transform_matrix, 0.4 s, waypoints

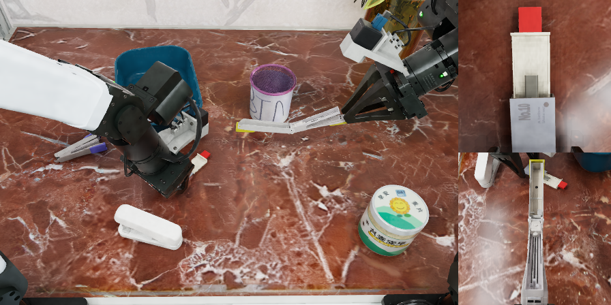R 258 -174 169, -5 75 -66, 98 -7 -16, 17. L 240 107 22, 24 -21 -95, -65 -76 1, 47. Camera -164 24 571, 65 -2 -76, -1 -100 2
right matrix: 0.166 0.985 -0.050 0.258 0.659 -0.073 0.749 -0.174 0.734 -0.157 -0.661 0.169; gripper: 0.017
left matrix: 0.719 -0.651 0.242 0.240 -0.615 -0.759 -0.214 0.107 0.323 0.006 -0.946 0.022; gripper: 0.047

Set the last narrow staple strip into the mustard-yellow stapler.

right matrix: -0.045 0.971 -0.233 0.160 0.546 0.219 0.809 -0.120 0.837 -0.091 -0.540 0.119; gripper: 0.000
left matrix: 0.725 -0.646 0.239 0.241 -0.610 -0.763 -0.212 0.107 0.319 0.008 -0.948 0.019
